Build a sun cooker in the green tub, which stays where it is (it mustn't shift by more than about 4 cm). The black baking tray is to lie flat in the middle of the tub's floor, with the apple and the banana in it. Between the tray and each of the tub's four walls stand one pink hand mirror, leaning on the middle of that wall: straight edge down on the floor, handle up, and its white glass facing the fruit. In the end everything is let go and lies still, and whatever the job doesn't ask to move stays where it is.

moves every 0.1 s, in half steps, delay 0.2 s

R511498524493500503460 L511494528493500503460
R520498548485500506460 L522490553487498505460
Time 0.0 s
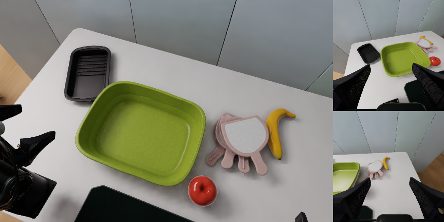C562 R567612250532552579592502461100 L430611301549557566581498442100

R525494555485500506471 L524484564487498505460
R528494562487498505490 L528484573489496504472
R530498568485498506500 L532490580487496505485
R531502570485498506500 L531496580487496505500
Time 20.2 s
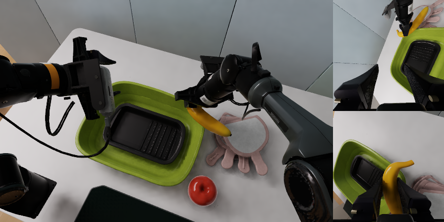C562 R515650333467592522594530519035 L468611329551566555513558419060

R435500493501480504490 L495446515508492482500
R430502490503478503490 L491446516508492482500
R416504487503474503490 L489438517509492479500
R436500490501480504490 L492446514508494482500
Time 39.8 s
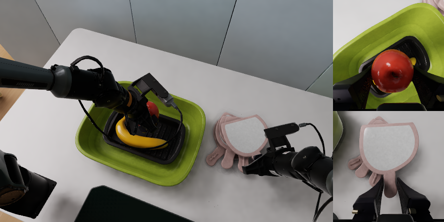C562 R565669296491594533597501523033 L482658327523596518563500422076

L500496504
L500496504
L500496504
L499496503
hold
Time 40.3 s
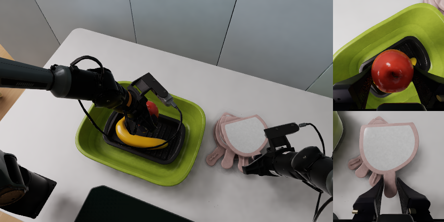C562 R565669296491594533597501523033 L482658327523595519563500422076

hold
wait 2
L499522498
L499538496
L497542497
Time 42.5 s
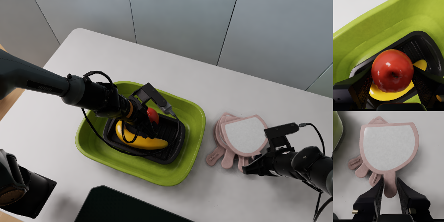C562 R565669296491594533597501523033 L482669328524595520563500423076

L499504498
hold
hold
hold
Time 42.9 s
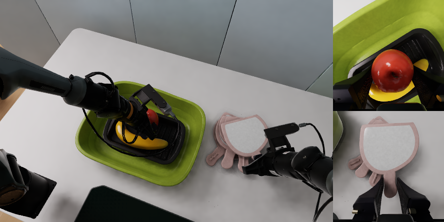C562 R565669296491594533597501523033 L481670327524595519563500423076

R496488501 L500500500500500500520
R495474504503498501490 L500500500500500500520
R499448503502500499490 L500500500500500500512
R503426503
R502420527507486491490 L493472494
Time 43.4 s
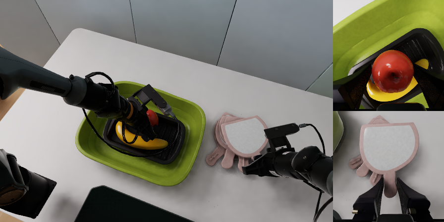C562 R564667294490595530597503524033 L481670327524595519563500423094

R495424549513470484490 L485446489
R489434556514464482490 L478424483
R488442552514466482490 L474416478
R488448547513468484490 L471418475
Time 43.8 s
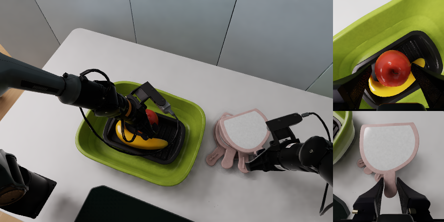C562 R563658297491595531595499532033 L481665327524595520563500423094

R487452545511468485490 L477426502504496499500
R484452547511466483490 L484430532508490493500
R483456545511468483490 L491434550510486488500
R482462543511468483490 L489432560512484487500
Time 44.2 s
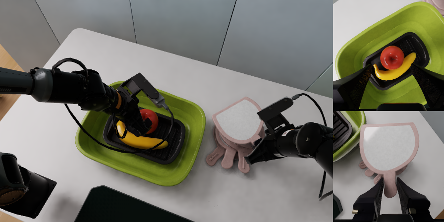C562 R561652304492594532586490550033 L477652326525594522564501423094

R481466541509468484490 L487428563514482486500
R481470539507470485490 L487432556512484487500
R479470540506468483490 L483430558514484486500
R477470541508468482490 L482428560514484486500
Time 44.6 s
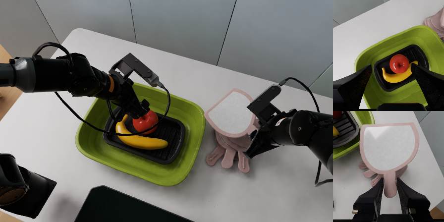C562 R558648308494594533577483562033 L476644335529591530571501429094

R476472539509470484490 L481430557514484486500
R476472539509470484490 L481426557514484486500
R474472540508468482490 L478424555516484485500
R474472540506468483490 L478426553515486488500
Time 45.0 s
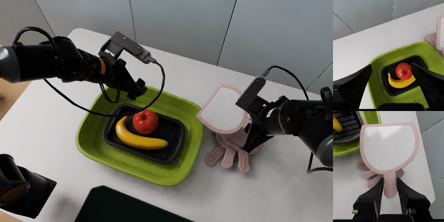C562 R554646314497594533562476575033 L473633346533585540578499437094

R470470544507464480490 L478428549515486488500
R467466547509462477490 L478428549515486488500
R461466549510458475490 L477430545515486488500
R457464551510456475490 L476430543515486488500
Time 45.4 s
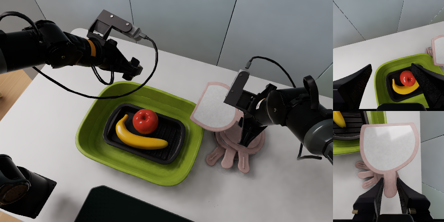C562 R550644318500594533547471583033 L470624353535580548582499443094

R455466549509456473490 L477432541513488489500
R455466549509456473490 L478434538512488487500
R454466548509458473490 L479438534513488489500
R454464548509458473490 L482442531513490489500
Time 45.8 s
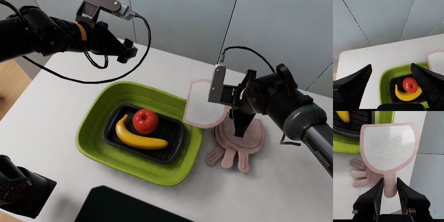C562 R544641325504593536521464591033 L467616360535575556586498449094

R451464546509458473490 L485444527511490489500
R449464547510458470490 L485444527511490489500
R449464545510458470490 L486446525511492489500
R446464544510460470490 L485450523511492489500
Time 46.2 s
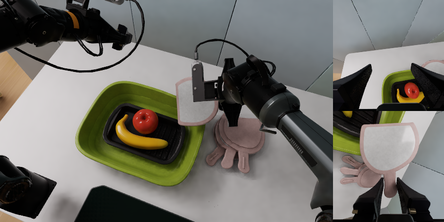C562 R535637332510591539490462592033 L464609365535571562589496454094

R446464544510460470490 L487454518509494490500
R444464543510460470490 L491456516509494490500
R444466543510460470490 L492458514510496492500
R443466541512460470490 L493460511508496493500
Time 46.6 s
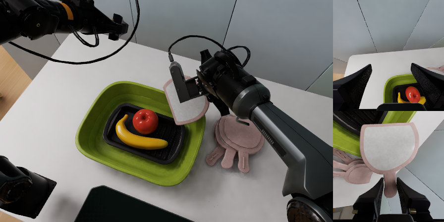C562 R528635337515589544467463587033 L462605368534568565590496457094

R440464540512460470490 L495464508508496493500
R440464540511460468490 L496468506506498493500
R438466539511462468490 L498474505506498493500
R438468539513462467490 L498474505507498495500
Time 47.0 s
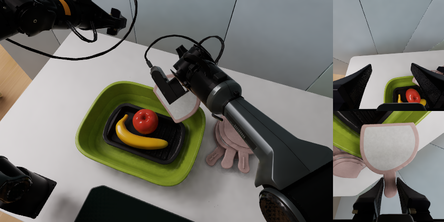C562 R518633344520584551440469574033 L461603370535566566591495458094

R437470537513462467490 L499474503504500494500
R437472537513462467490 L499476503504500494500
R436480535511466468490 L499480503
R442484533511468468490 L500488500
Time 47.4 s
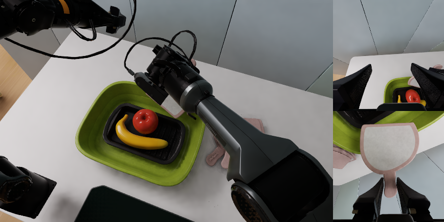C562 R509632349523578558423478560033 L460602370535565567591494458094

R454486526510476475490 L502494499
R465490520507482480490
R472490517507486485490
R474492516507488489490
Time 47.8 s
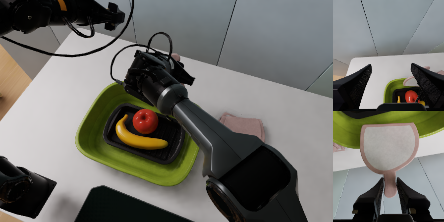C562 R500633354526572564412491546033 L460600370536564568591493458094

R478490515507488491490
R480488514507490491490
R481486512507490491490
R479486512506492493490
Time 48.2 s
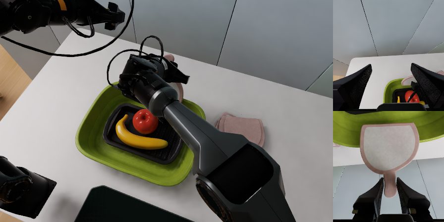C562 R498636355527570566409496542033 L460600370536564568591493458094

R479486512506492493490
R483484511507492495490
R488480507506494498490
R491476505506496498490
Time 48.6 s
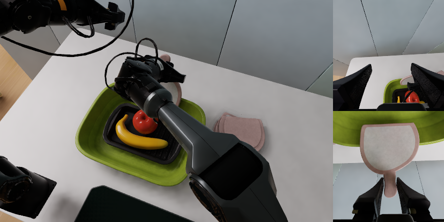C562 R496638356528569567408500538033 L460600370536564568591493458094

R493476505504496500490
R491476505504496500490
R491476504504496500490
R493480503
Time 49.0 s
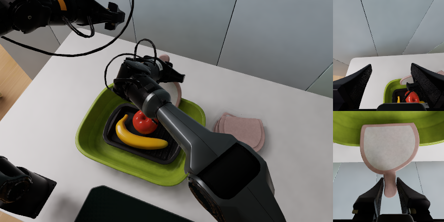C562 R496638357528568567407501538033 L460600370536564568591493458094

R496484501
R498488501
R501488502
R501490502
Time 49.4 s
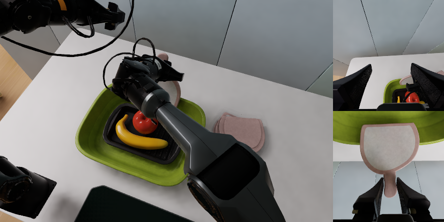C562 R495637357527568568407500537033 L460600370536564568591493458094

R500494500
hold
hold
hold
